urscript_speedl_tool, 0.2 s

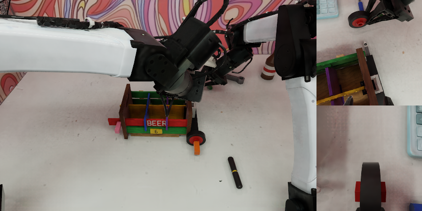R 136 449 603, -67 73 11, 6 -9 99, 14. L 67 335 426, 29 69 66, 93 -4 -37, 30. Camera 495, -2 68 74, 100 3 0

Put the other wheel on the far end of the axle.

speedl(in_tool([-0.006, -0.022, 0.012, 0.01, 0.01, 0.00]), a=5) # right
rq_move(255) # right
speedl(in_tool([0.007, 0.006, 0.011, 0.08, 0.04, 0.00]), a=5) # left
rq_move(176) # left
